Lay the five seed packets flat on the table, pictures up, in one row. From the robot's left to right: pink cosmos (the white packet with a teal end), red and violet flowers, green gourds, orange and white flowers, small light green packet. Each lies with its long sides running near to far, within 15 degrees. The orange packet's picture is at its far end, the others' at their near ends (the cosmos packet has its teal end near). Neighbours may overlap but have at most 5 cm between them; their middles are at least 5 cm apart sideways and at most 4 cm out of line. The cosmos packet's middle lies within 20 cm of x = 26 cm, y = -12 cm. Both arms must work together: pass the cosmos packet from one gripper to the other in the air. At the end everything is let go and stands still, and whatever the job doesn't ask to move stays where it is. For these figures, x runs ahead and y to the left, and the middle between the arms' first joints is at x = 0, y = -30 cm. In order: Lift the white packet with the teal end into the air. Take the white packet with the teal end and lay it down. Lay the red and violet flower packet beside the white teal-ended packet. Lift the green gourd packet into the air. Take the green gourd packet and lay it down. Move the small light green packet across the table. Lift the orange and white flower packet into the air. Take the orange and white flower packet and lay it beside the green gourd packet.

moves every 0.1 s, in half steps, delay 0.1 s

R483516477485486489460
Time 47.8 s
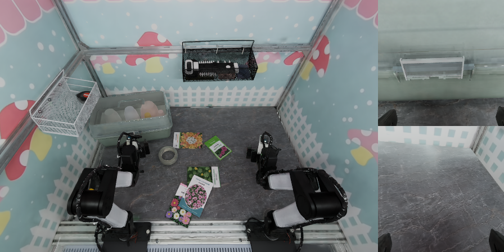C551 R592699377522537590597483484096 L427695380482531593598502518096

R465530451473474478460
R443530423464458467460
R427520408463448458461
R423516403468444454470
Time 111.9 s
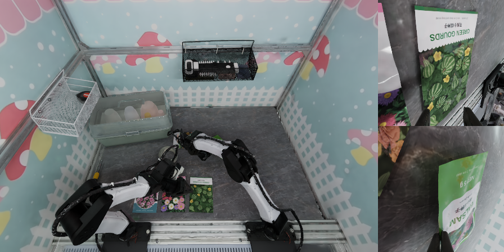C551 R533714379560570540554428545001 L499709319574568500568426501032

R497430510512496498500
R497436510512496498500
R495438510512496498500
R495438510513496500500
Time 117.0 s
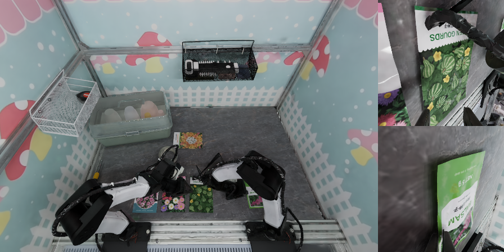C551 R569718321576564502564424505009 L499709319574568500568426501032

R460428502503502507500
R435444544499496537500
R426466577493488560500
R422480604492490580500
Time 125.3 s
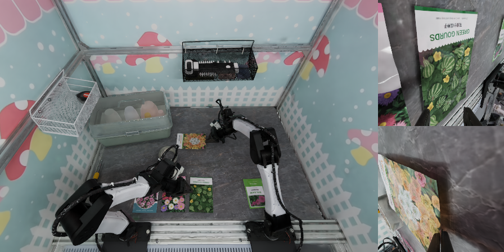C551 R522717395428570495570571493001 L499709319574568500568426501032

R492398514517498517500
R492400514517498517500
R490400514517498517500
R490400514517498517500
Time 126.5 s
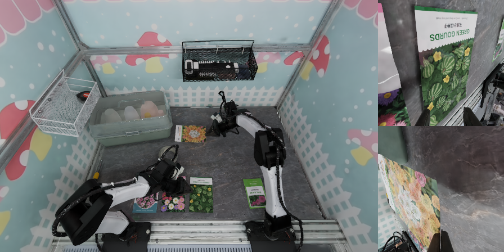C551 R521702397423564499564577500001 L499709319574568500568426501032

R501516497
R501516497
R502516499
R502516499
R502516499
R502512499
R500508500
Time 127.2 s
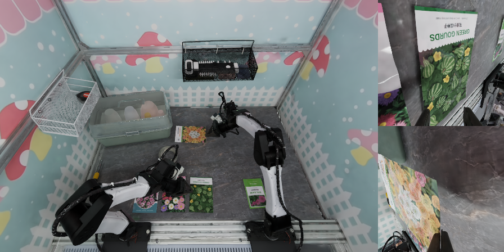C551 R521703396424564498564576499001 L499709319574568500568426501032

hold
hold
hold
R506498487506492500500 L500500500500500500532
R508496471512482498500 L500500500500500500532
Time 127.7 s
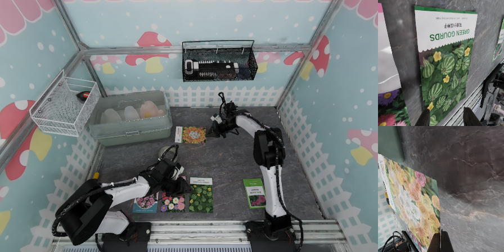C551 R521704396424565498565576499001 L499709319574568500568426501040

R516492451516472498500 L500500500500500500517
R520482435518466497500
R523466430522464500500 L491476488504520488500
R521446430526464501500 L481450477506540476500
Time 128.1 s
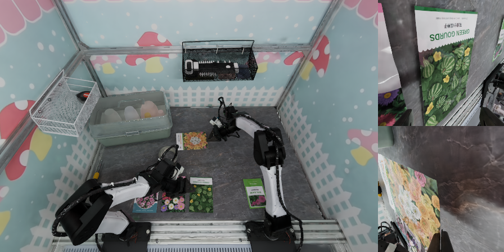C551 R523708390425566491565575510001 L499709319574568500568426501064

R519436431529464502500 L467414493515550460500
R518438429529464502500 L467386508521554449500
R518446427526462501500 L466392517523548448500
R519454425523462500500 L466408513520544452500
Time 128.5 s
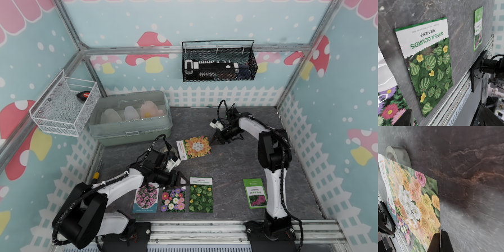C551 R526703380427567485561574529001 L494697325583555495554417484064

R518458423523462500500 L471436502513540461500
R517458419523462498500 L474448499508534465500
R516456417523462498500 L479454495507530467500
R514454418523462498500 L482456496508526469500
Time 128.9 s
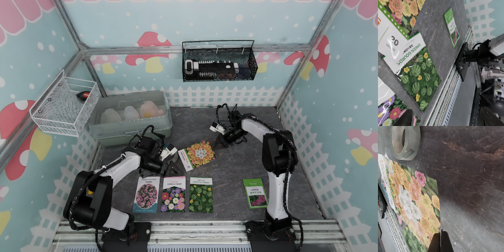C551 R529700371429568479554571545001 L488688332590542487536413467064

R511456415522462496500 L483462500506522470500
R510458413520462497500 L485464506505518473500
R510460413520464497500 L493472509500512477500
R512462412518464497500 L501478508495508481500
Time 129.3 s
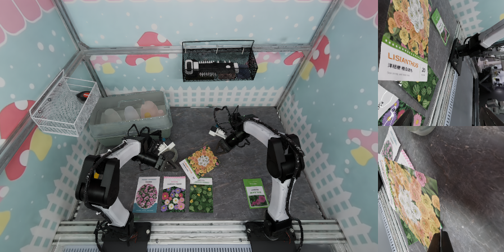C551 R530695360434570474545565561001 L485684336592535480524412458064

R513462414518466497500 L522488507494502485500
R511462415518466496500 L538498511493496488500
R509466422514472497500 L549500505492494490500
R506470431511476496500 L554500495492494490500
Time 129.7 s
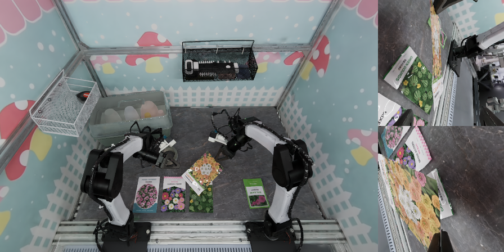C551 R531691350438573470534559573001 L487685339592532479520413456064

R507476446507484497500 L551496489493496492500
R508480459505490496500 L549494488493496492500
R507484467501494497500 L543496490493498492500
R507486474 L537498490493498492500
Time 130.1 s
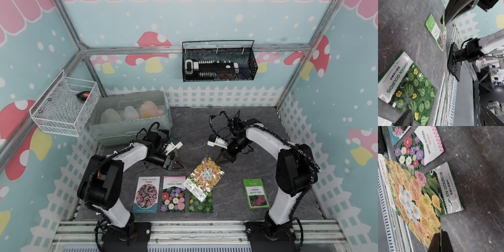C551 R531689345441574469529556578001 L495686337593531479520412456064

R506486476 L538498494495496493500
R506486476 L545498494497496493500
R506486476 L551500489498498494500
R505488479 L556502490
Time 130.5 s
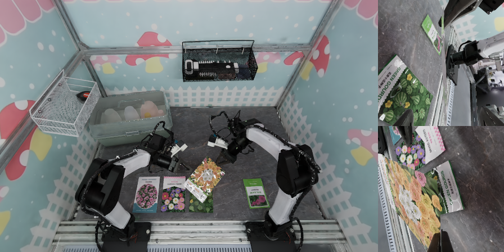C551 R531689344441574468528555578001 L501687335594529479518411458064

R503492486 L551508489
R502498493 L548512486497498499500
L537514484496500500500
L527518481496502500500
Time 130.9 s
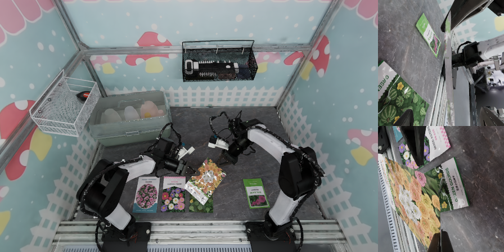C551 R532687342442575468528555579001 L509688332594528478517411458064

L515520488
L507522491494500502500
L502518495495498504500
L502516493
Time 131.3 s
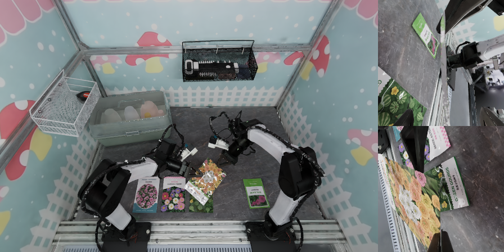C551 R532687342442575468528555578001 L512688331594527478516410459064

L501518491
L501516491
L499514492
L500510496
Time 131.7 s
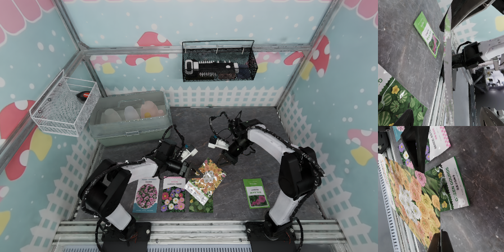C551 R532688342442575468528555578001 L512689330593528478517410460064

L499506498
hold
hold
hold
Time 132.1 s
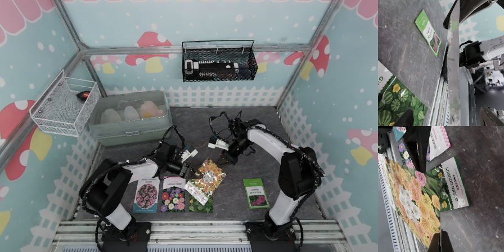C551 R532688342442575468528555578001 L512690330593528478518410460064

L500500500500502500460
L500500500500502500460
L500500500500502500460
L500496500501500497474
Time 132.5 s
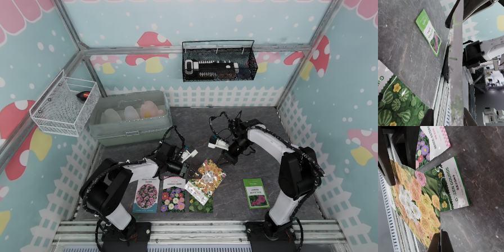C551 R532688342442575468528555578001 L512691330593528478518410461020

L500494500501500497486
hold
hold
hold
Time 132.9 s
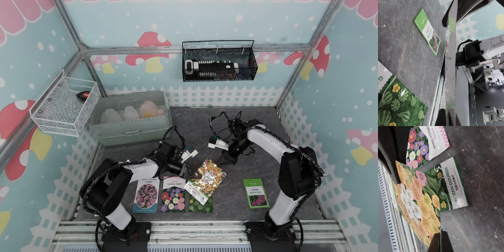C551 R532688342442575468528555579001 L512690330593528477517410460004

R500498500500500500533
R500498500500500500533
R500498500500500500522
hold
hold
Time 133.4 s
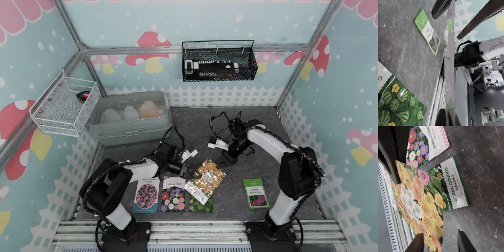C551 R532688342442575468528555579032 L512690330593528477517409461004

hold
R521474499496498500500
R544450496490496497500
R563436519496504500500 L507494508502494499497
R575440540500512500500 L517492517502486499497
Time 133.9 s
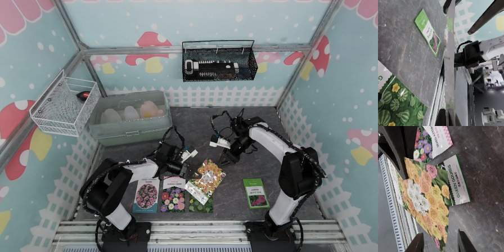C551 R534683342442575467528556578033 L512690330593528478518410461004

R576466544499516498500 L526492518499476498497
R570484544499516498500 L533492515497472499497
R552500532499512496500 L540494515493464498497
R538508522499508496500 L546492519492458496497
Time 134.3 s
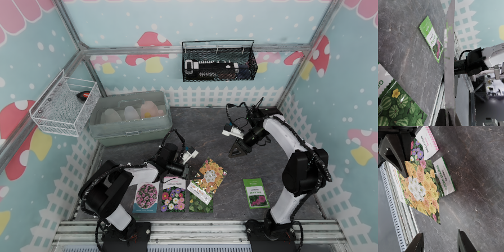C551 R546675350438574476536555576033 L515691330595529486522409464004

R522508513 L549496518490452497497
R512508508 L553498516489448498497
R509508507 L553502516487446499497
R509508507 L553506516487444499497
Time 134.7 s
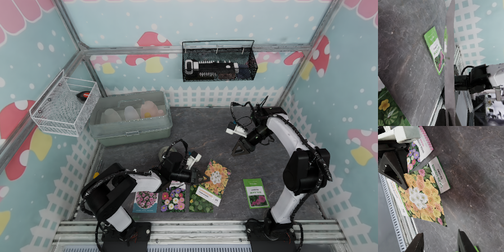C551 R548675351437574477538555574033 L522693328595530501530408474004

R509508507 L549512518487444499497
R509508507 L549518516485444501497
R507508506 L547526517485444501497
R505504502 L549528516487444499497
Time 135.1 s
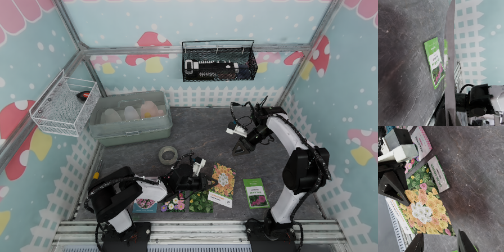C551 R549676352438575477538555574033 L531695324593532518535407486004

L562532507488454496497
L575528495491462493497
L560532501496474491497
L537540507499480492497
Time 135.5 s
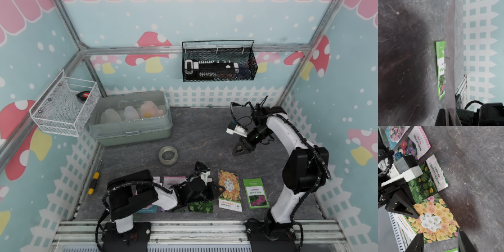C551 R549676352438575477538554575033 L541703319588537530539408498004

L515540518499486496497
L507534519499488498497
L508512516501492497497
L509502512502494495497
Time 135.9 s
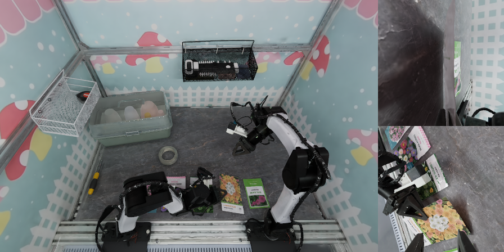C551 R549676352438575477538554575033 L542710319586539534541409501004

L509500512501494497497
L508500510
L508504510
L506504511
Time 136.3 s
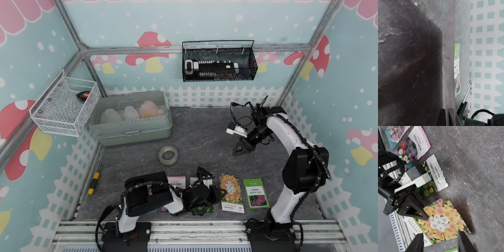C551 R549676352438575477538554575033 L542710320586537535540408501004

L505504509
L504502505
L503500503
L503498503
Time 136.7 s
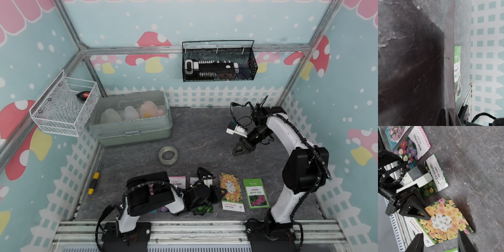C551 R549676352438575477538554575033 L543711321585538537540408502004

hold
hold
hold
L469536492479496525530
